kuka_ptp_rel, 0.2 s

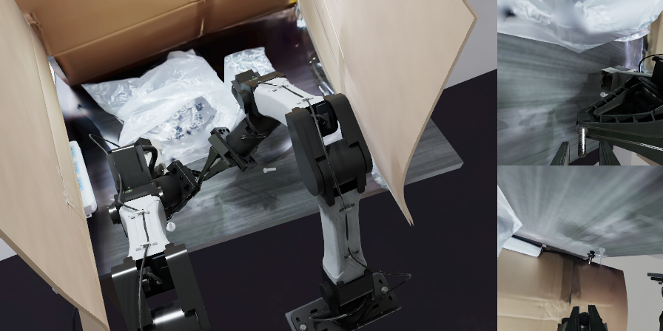R joints 1 115 78 -60 -53 64, 339 -9 84, -8 80 -60, -93 -28 -25, 9. L joints -4 85 47 -20 40 -25, 326 18 105, 36 -67 -65, 0 -69 72, 24. Camera -188 130 1048, 46 -20 -86, -41 -91 0

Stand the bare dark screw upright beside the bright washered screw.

R: GRIP(0.0)
L: PTP_REL {A1 -0.13, A2 -0.01, A3 0.00, A4 0.05, A5 -0.23, A6 -0.31}
L: GRIP(23.7)
